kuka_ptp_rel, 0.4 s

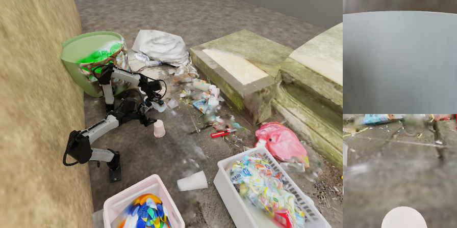R joints 43 66 49 -18 27 20, 304 -50 226, 84 17 -51, 18 -98 -3, 94. L joints -9 98 69 -45 1 48, 363 167 90, 27 -7 -96, -81 -55 -19, 76. Camera 251 -718 1034, 17 62 -77, 96 -27 0

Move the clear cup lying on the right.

R: GRIP(94.0)
L: PTP_REL {A1 0.01, A2 4.01, A3 0.88, A4 -0.07, A5 -0.01, A6 0.30}
L: GRIP(73.7)
